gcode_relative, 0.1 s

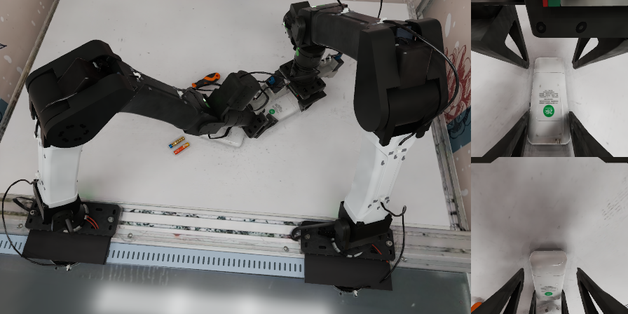R 350 -187 32, -1 0 -100, -81 -58 1, 74. L 302 -118 19, 44 -62 -65, -81 -59 1, 54. Camera -112 -70 700, 39 3 -92, 8 -100 0

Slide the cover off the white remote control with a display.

T1 G91 G1 X-0.1 Y0.2 Z-0.8 A0.0 B0.0 C0.0 S74.2
T2 G91 G1 X0.0 Y0.0 Z0.0 A0.0 B0.0 C0.0 S39.5
